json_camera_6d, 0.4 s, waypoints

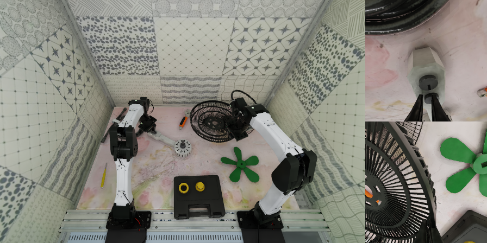R 251 78 828, -10 47 88, 40 83 -40, 4. L -190 62 1000, 20 60 78, 62 -69 37, 12. Camera 875, 1 -63 -78
{"right": {"position": [0.251, 0.078, 0.828], "rotation": [0.910, -0.311, 0.275, 0.402, 0.825, -0.397], "gripper": 0.004}, "left": {"position": [-0.190, 0.062, 1.000], "rotation": [-0.754, -0.410, 0.513, 0.625, -0.689, 0.367], "gripper": 0.012}}

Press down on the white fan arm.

{"right": {"position": [0.288, 0.049, 0.862], "rotation": [0.966, -0.197, 0.169, 0.250, 0.884, -0.394], "gripper": 0.000}, "left": {"position": [-0.197, 0.051, 0.969], "rotation": [-0.755, -0.416, 0.507, 0.628, -0.681, 0.376], "gripper": 0.077}}
